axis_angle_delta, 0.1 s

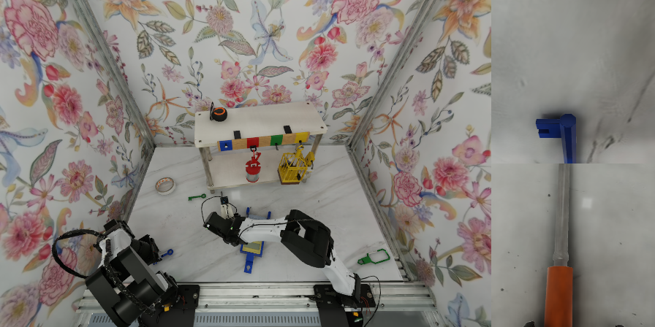R 290 113 22, 69 12 -72, 21 -98 3, 45. L 134 380 30, 13 -23 -97, 87 49 0, 36. Camera -110 31 878, 64 1 -77, 0 -100 -1

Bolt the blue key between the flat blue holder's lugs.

right position: 1.0 1.1 -0.5; rotation: 0.99 -0.01 0.16 1.8; gripper: 4.4
left position: 0.1 -0.3 -1.3; rotation: -0.22 0.68 0.70 0.2; gripper: 3.6
